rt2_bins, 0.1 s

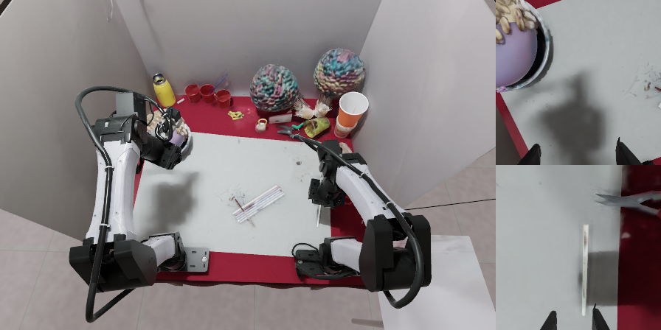R 172 -211 59, -1 0 -100, -21 -98 0, 24. L 244 233 218, 33 -16 -93, -41 -91 1, 55. Camera -129 0 877, 47 2 -89, 2 -100 -1

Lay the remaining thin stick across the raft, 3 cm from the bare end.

0 128 128 128 128 128 128 188 128 128 128 128 128 128 99
